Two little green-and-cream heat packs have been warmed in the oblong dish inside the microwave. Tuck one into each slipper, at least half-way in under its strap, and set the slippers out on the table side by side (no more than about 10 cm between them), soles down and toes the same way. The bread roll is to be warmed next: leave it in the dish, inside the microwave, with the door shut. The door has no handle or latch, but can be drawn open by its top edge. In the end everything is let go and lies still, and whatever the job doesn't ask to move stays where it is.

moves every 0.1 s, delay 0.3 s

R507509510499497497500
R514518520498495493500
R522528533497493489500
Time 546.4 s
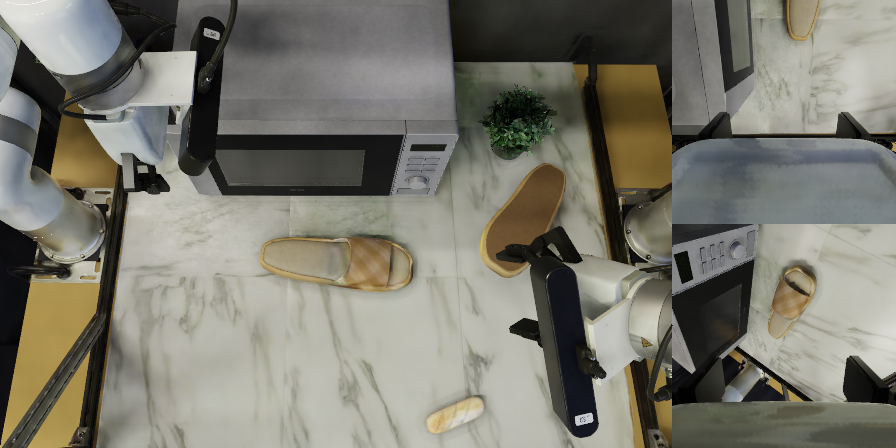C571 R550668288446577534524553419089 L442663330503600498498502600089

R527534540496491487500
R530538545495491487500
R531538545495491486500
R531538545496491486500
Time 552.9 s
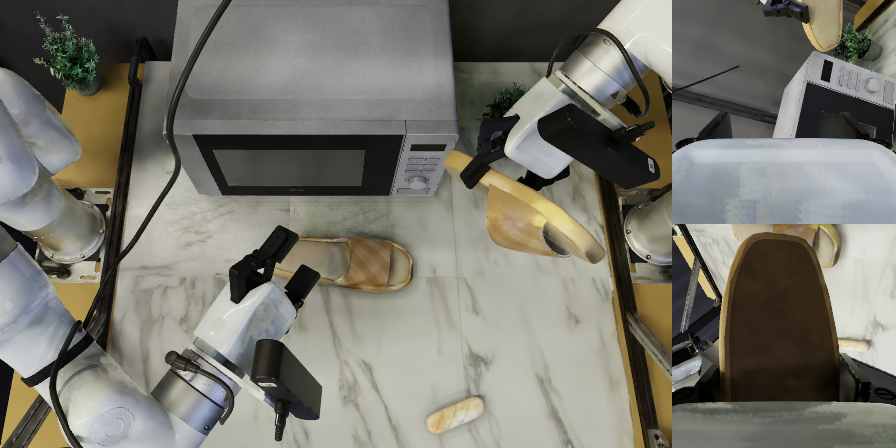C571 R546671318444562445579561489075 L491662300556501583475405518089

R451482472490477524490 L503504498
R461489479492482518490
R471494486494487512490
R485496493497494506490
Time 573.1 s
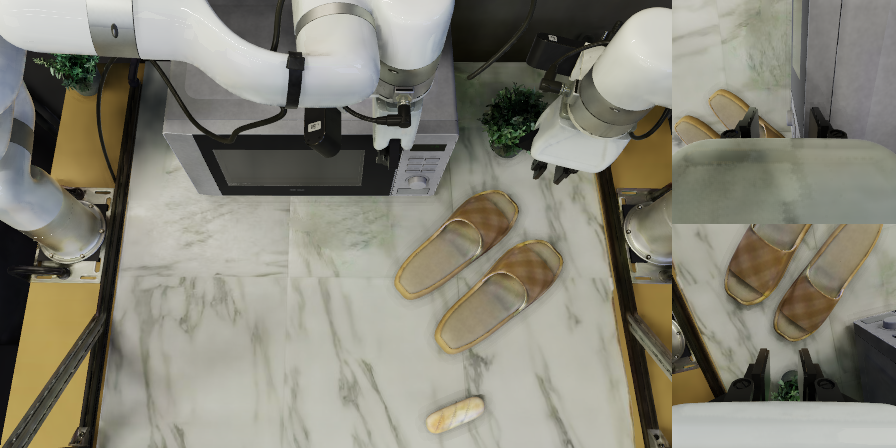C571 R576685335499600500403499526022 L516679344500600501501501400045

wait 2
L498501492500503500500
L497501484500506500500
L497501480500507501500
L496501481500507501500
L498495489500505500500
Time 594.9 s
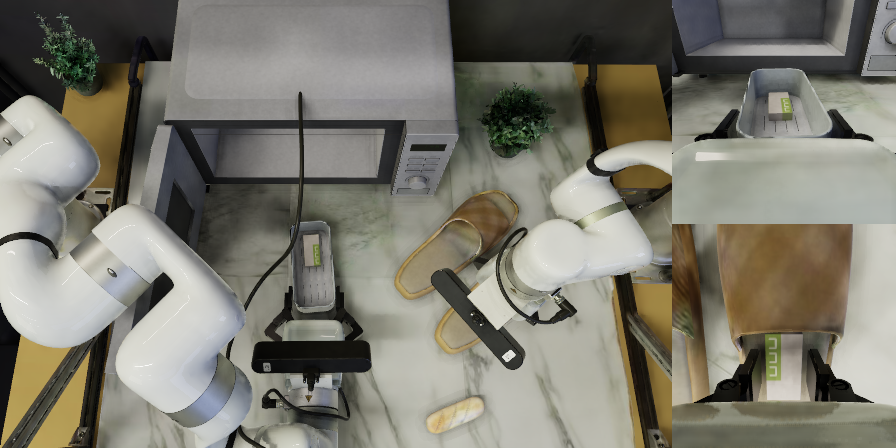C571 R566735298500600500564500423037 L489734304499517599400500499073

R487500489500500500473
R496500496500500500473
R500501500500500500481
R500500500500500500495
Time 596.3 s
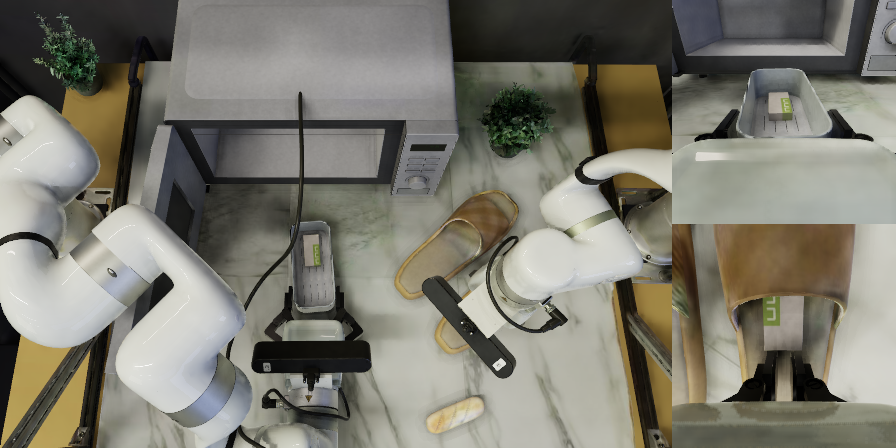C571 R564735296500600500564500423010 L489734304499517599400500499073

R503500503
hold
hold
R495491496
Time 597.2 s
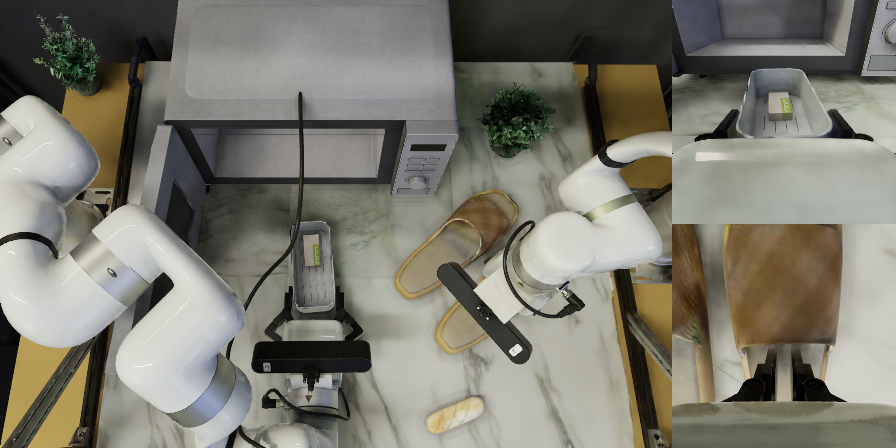C571 R568730300502600500563499423010 L489734304499517599400500499073

R444489517500541500508
R444494517500542500500
R444496517500541500500
R444496517500541500500
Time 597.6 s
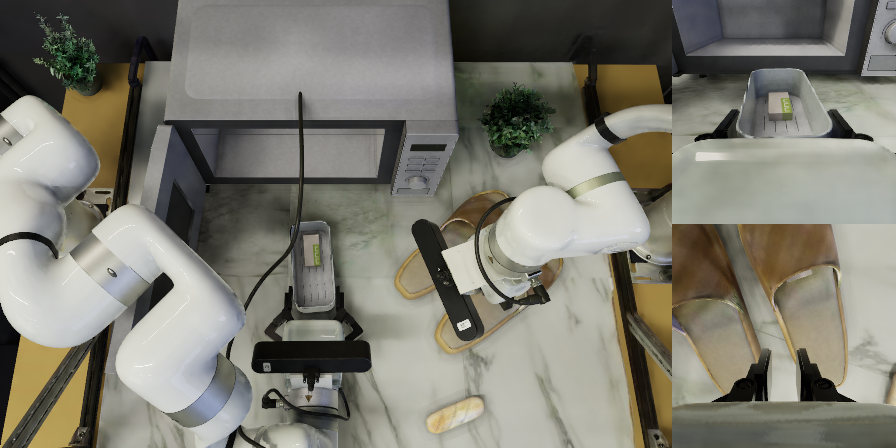C571 R553717303500600500528500404020 L489734304499517599400500499073

R443496517500541500500
R443496517500541500500
R443496517500541501500
R443496517500541501500
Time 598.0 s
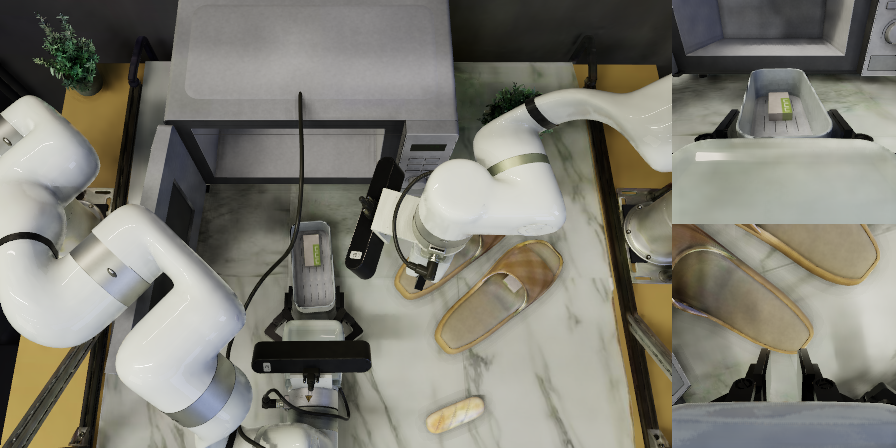C571 R530714310500600500464500407021 L489734304499517599400500499073

R444496517500540500500
R444496517500540500500
R453497514500532501500
R462497511500524501500
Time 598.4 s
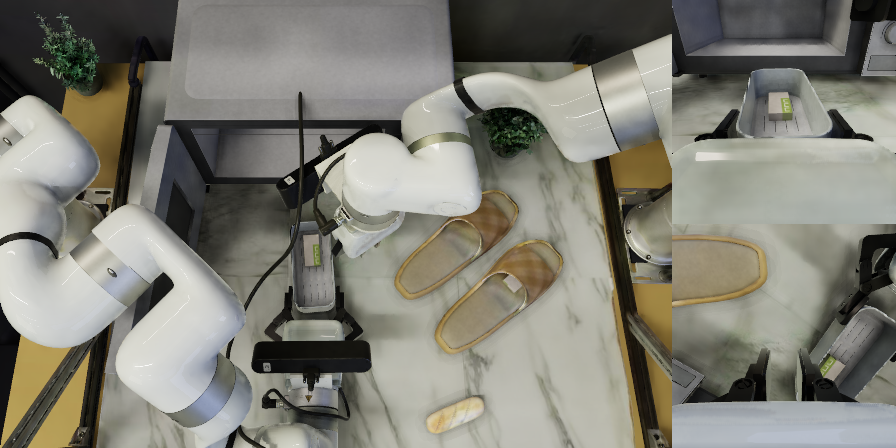C571 R507712317500600500415500448021 L489734304499517599400500499073

R481499506500513500500
R493500502
hold
hold
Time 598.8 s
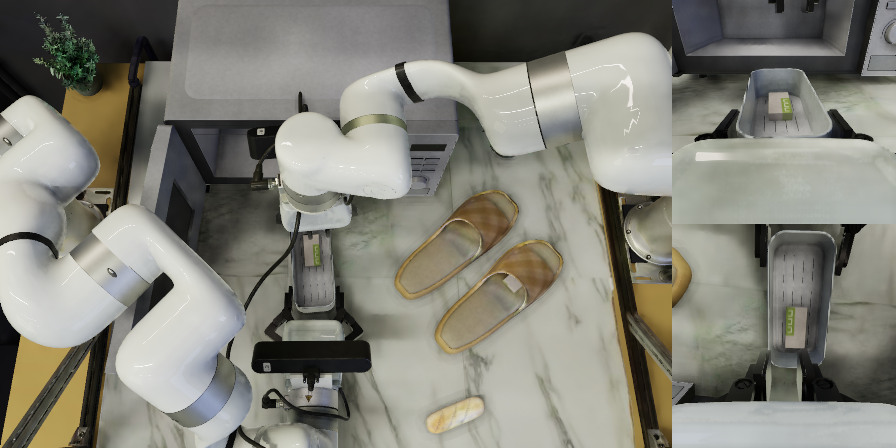C571 R490711322500600500401500490021 L489734304499517599400500499073

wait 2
R497511497
R494521495500499499500
R496532495
R496537497
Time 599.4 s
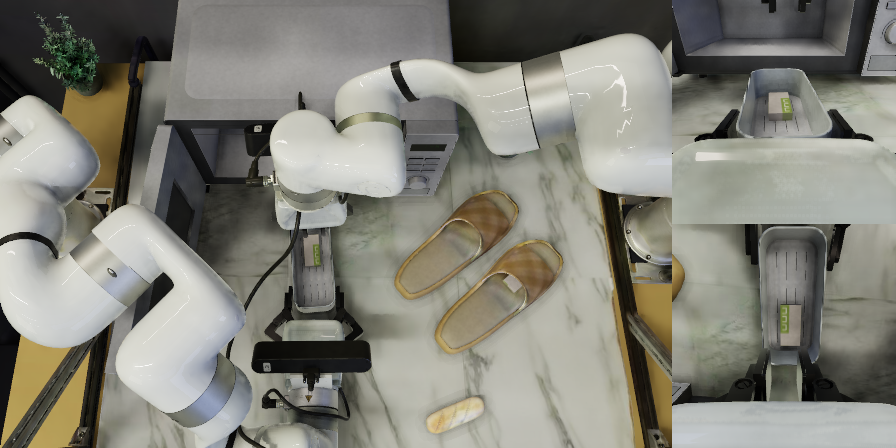C571 R489712322500600500400500491021 L489734304499517599400500499073

R500537498
R503536499
R502528499
R502522500
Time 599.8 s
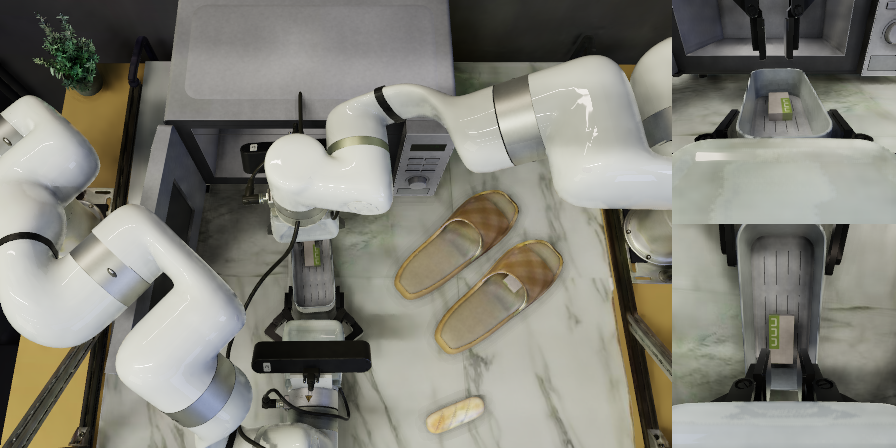C571 R486724321500600500400500490021 L489734304499517599400500499073

R501511500500500499514
R501504500500500499514
R499500499500500500510
hold
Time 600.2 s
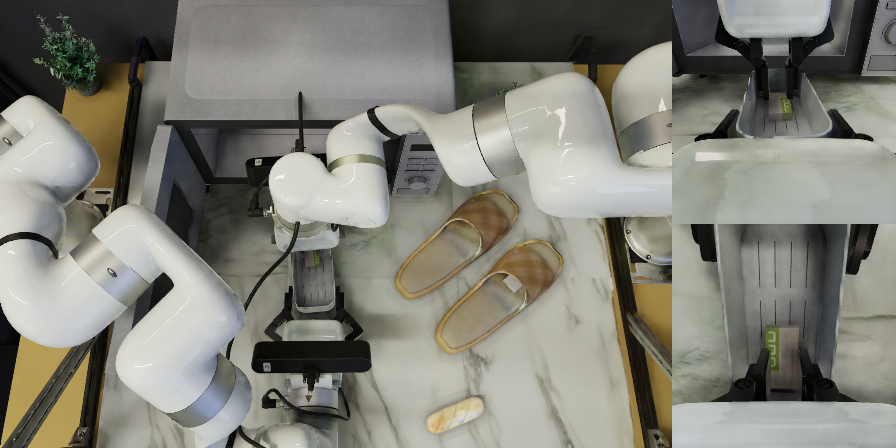C571 R487734321501600500400501490023 L489734304499517599400500499073

hold
hold
hold
R500506500
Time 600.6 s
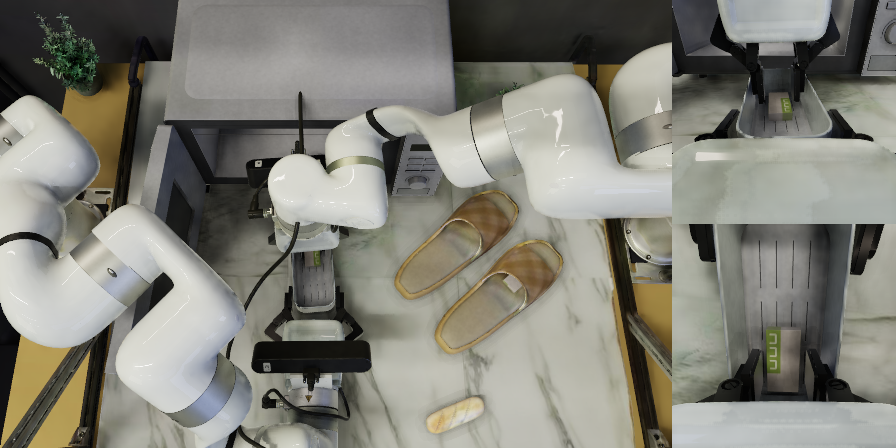C571 R487735321502600500400502490035 L489734304499517599400500499073

R500512500
R501509500500500500478
R501503500500500500478
R500500500500500500485
R500500500500500500486
R500500500500500500486
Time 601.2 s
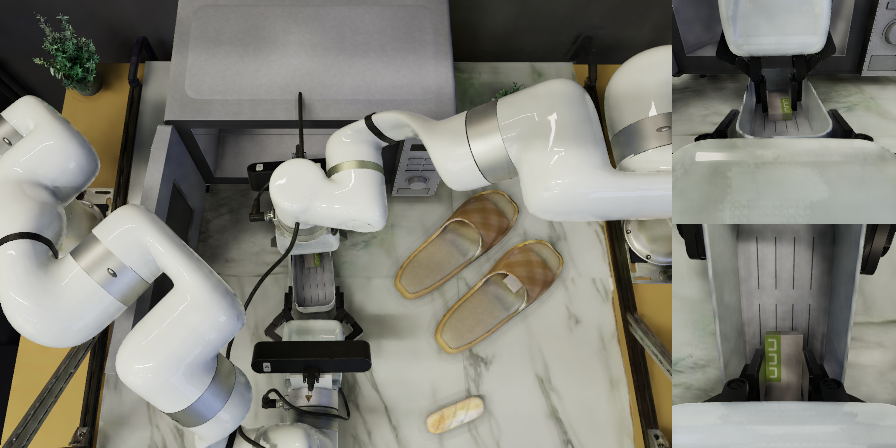C571 R487738321501600500400501490029 L488734304499517599400500499073

R500500500500500500486
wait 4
R500487500
R500475500
R503460499500502501490
R507452497500504501490
R530465489500512501490
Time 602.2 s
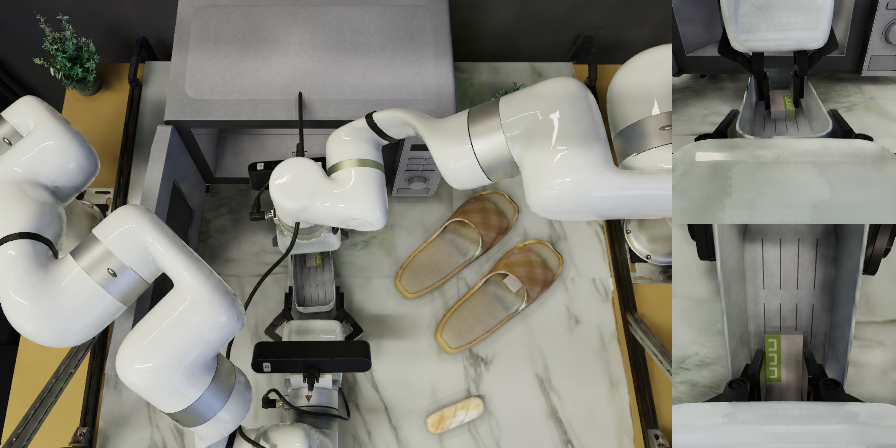C571 R488737321502600500401502490027 L489734304499517599400500499073

R551482483500519501490
R565493480500520499490
R566495481500521500490
R565495480500521500490
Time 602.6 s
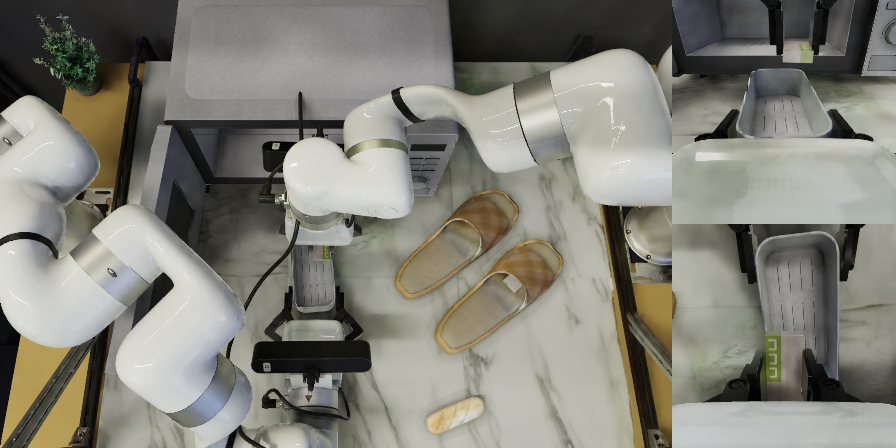C571 R495720318500600500400500505027 L489734304499517599400500499073

R566497480500521499490
R565496481500521500490
R564495481500521500490
R563496481500520500490
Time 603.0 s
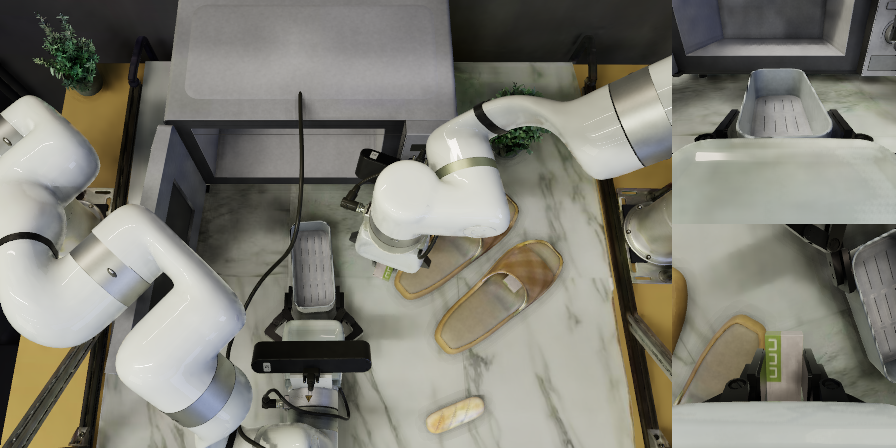C571 R519718310500600500406500535028 L489734304499517599400500499073

R562496481501520500490
R550496485501516500490
R537497489500511501490
R519498495500505501490
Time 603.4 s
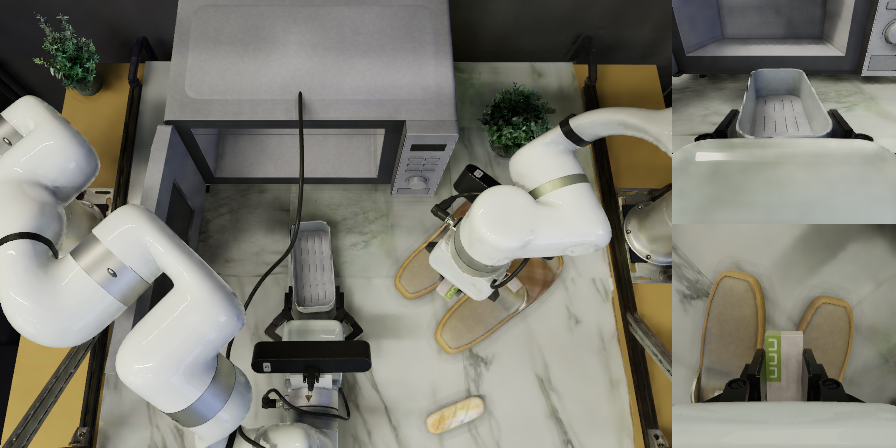C571 R549717301500600500426500567028 L489734304499517599400500499073

R506499499
hold
hold
hold
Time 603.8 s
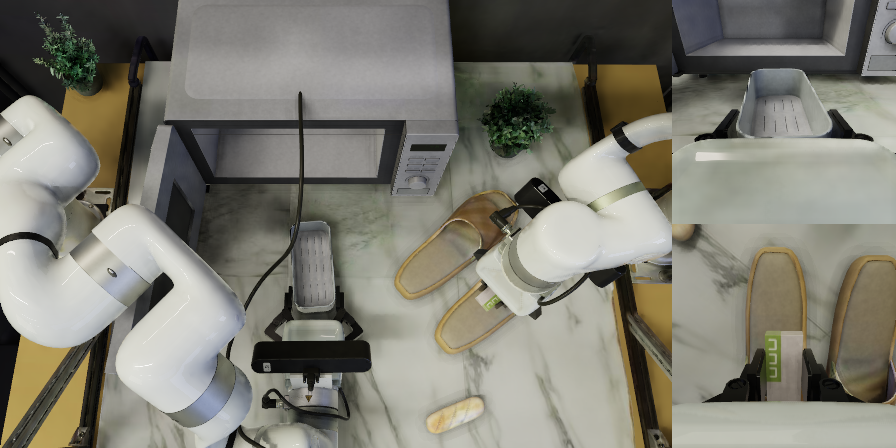C571 R561716297499600500436500577027 L489734304499517599400500499073

R503509499
R505517498
R508527499
R507531500
R508532503
R508531505
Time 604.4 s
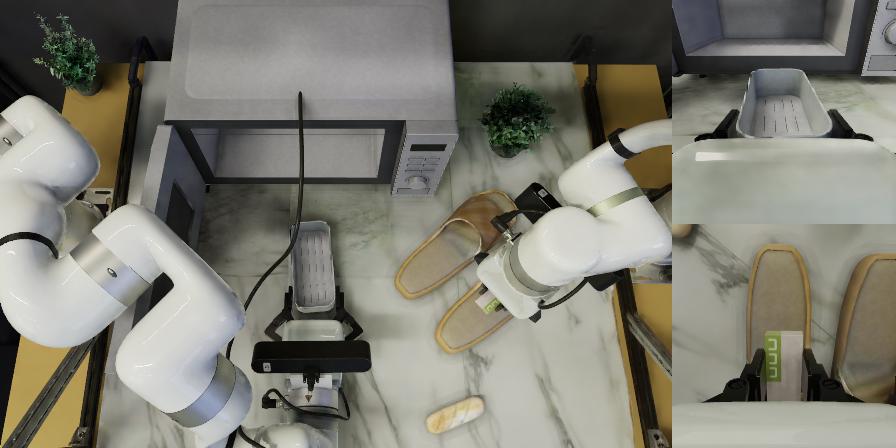C571 R562720296498600500436499577028 L489734304499517599400500499073

R509523506
R510515507
R505506504500500499514
R502503502500500499510
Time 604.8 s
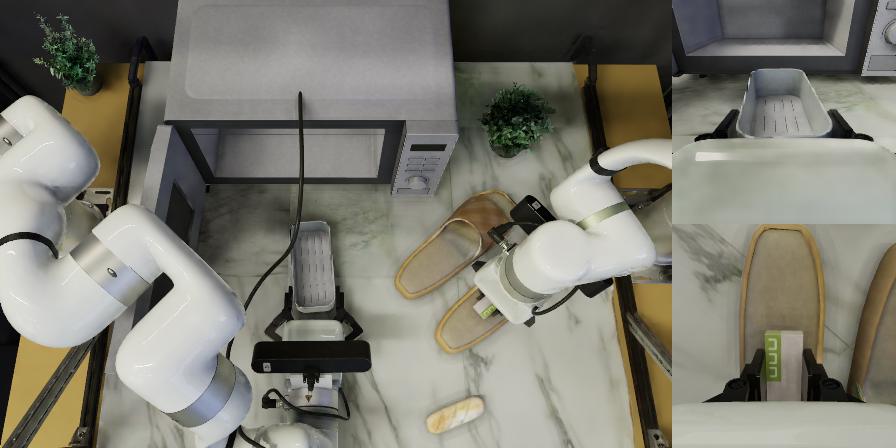C571 R565732297499600500436499577028 L489734304499517599400500499073

R499500501500501500508
hold
hold
hold
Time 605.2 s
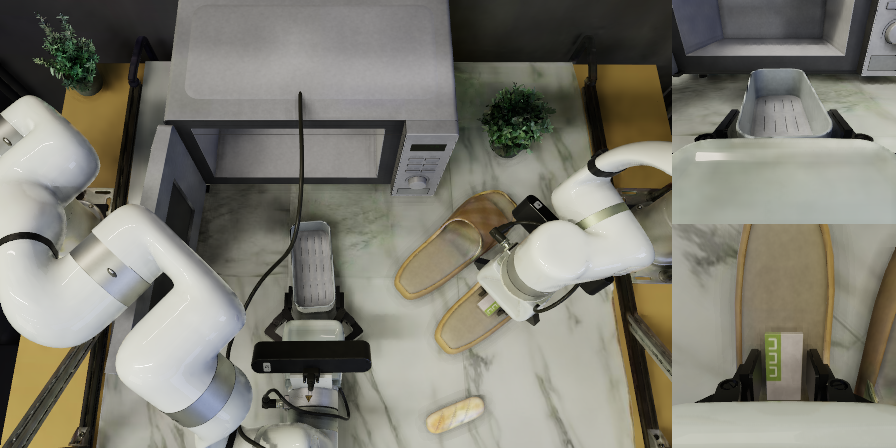C571 R567735298500600500436500577036 L489734304499517599400500499073

hold
R490500492
R480500484
R477501481
R478501482
R488501489500499500473
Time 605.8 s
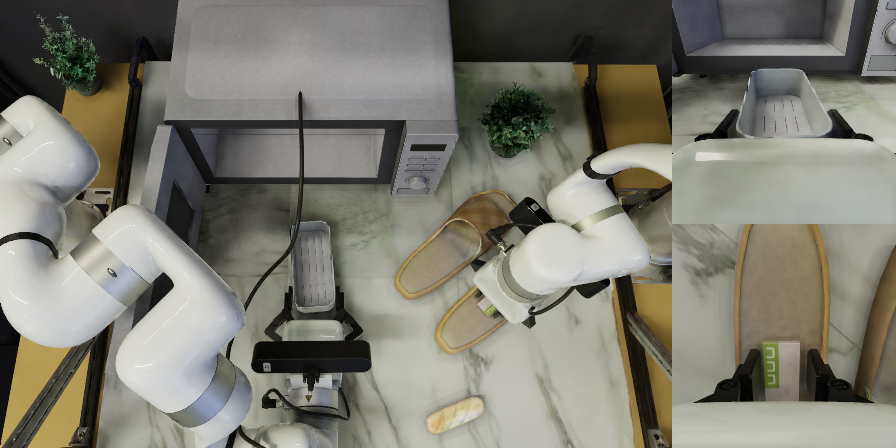C571 R564735296500600500437500577037 L489734304499517599400500499073

R496500496500499500473
R500500500500500500481
R500500500500500500495
hold
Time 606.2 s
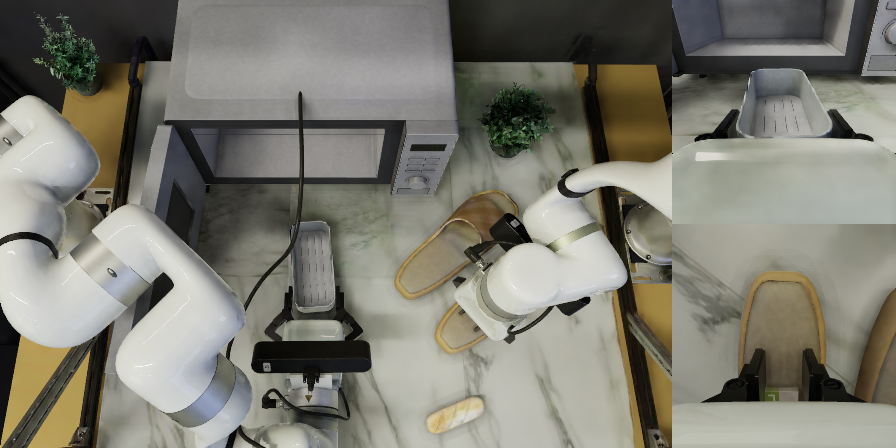C571 R557735291500600500436500577029 L489734304499517599400500499073

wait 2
R510501507
R519501515
R523501519
R523500519
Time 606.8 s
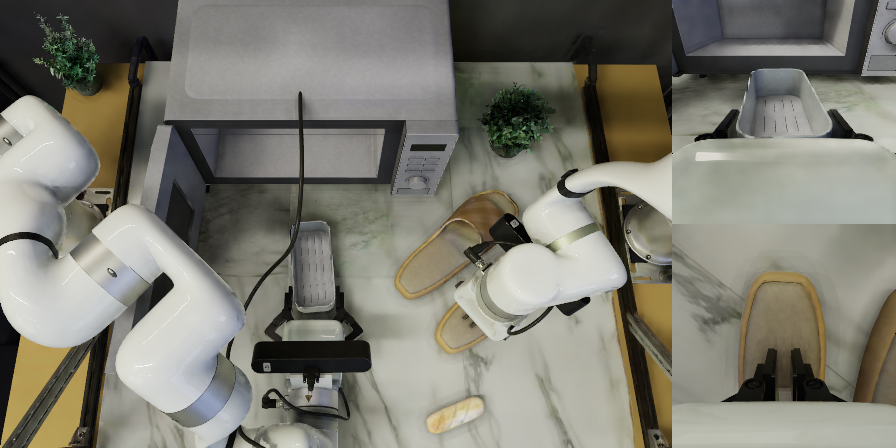C571 R557735291500600500436500577010 L489734304499517599400500499073

R522500517
R520500515
R511500509
R503500503
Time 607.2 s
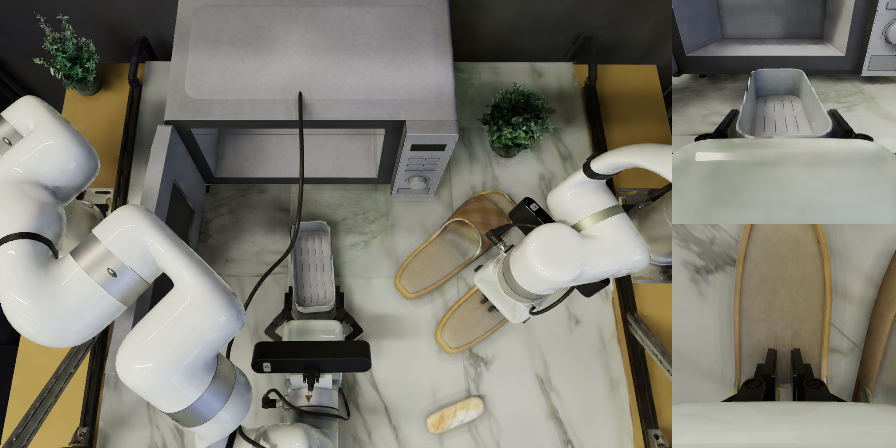C571 R566735298500600500436500577010 L489734304499517599400500499073

hold
hold
hold
R494491496
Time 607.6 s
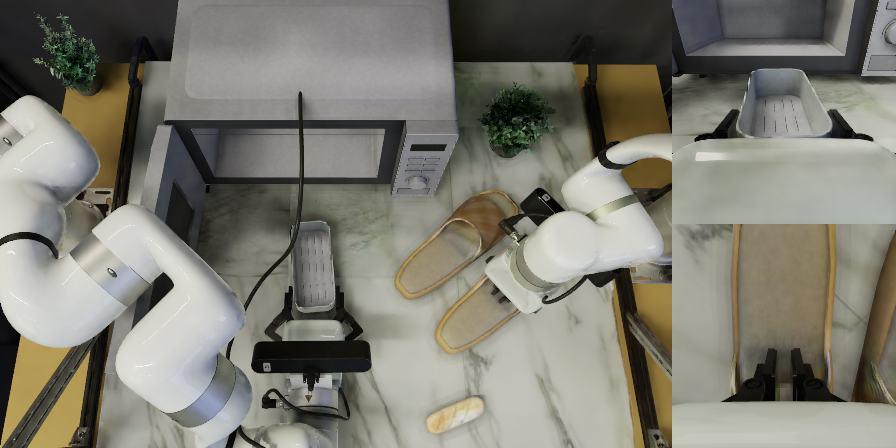C571 R570735301500600500436500577010 L489734304499517599400500499073

R489482491
R486464488
R489452488499501501500
R480465467499506502540
R474485448499509502540
R476500442500508500533
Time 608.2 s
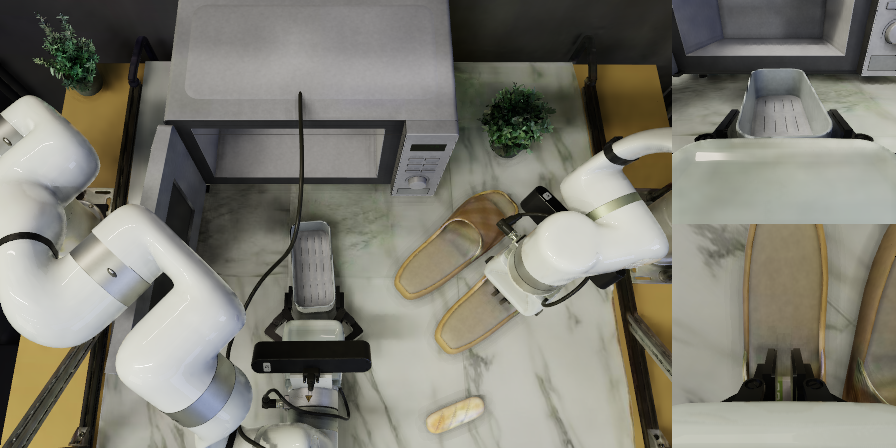C571 R568725299502600501436501577010 L489734304499517599400500499073

R475505441500509500514
R475506441500509500505
R475506441500509499500
R478515448500508500500
